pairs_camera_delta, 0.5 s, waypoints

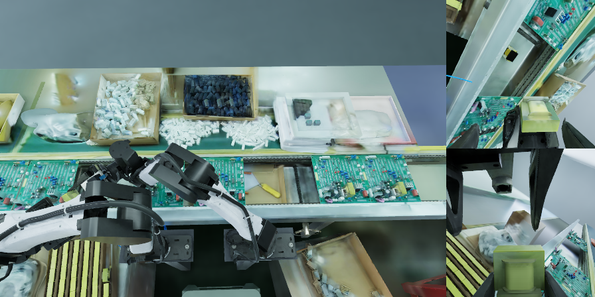R -428 139 759, -78 54 -33, -54 -84 -10, 43. L -434 180 706, -12 -13 99, -56 -81 -17, 76. Camera 872, 1 -48 -88

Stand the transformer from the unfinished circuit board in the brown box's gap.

R: position x=+0 y=+0 z=+1 rotation rx=-0.6 ry=+0.8 rz=+0.2 grip=-43 | L: position x=-7 y=-19 z=-16 rotation rx=+2.9 ry=-3.5 rz=+2.2 grip=+1
